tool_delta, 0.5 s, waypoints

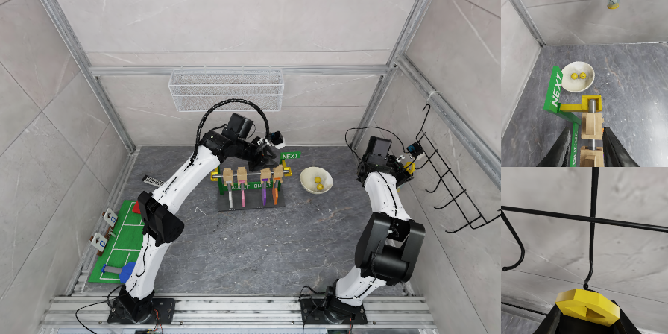R 524 630 497, 91 37 20, 22 -1 -98, 44. L 78 609 536, 80 58 16, 10 14 -99, 32. Camera 890, 0 77 64, 100 0 0

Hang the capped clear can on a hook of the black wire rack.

R503500519501503500456 L500500500500500500499
